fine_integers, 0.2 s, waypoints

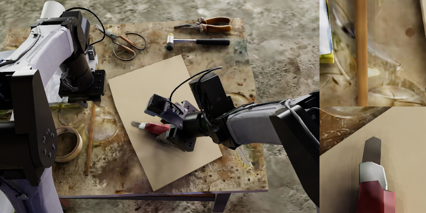R 330 75 19, 19 74 -64, 97 -25 1, 49. L 387 251 57, 0 1 -100, 6 -100 -1, 31. Camera -19 13 720, 51 9 -86, 4 -100 -8
32994,7498,1886,-19345,-15117,-9133,4897,38684,25095,5740,-31347,-974,-41,3109

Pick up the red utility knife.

33024,7455,1897,-19372,-15118,-9167,618,39034,25255,5448,-31315,-1013,-89,3194
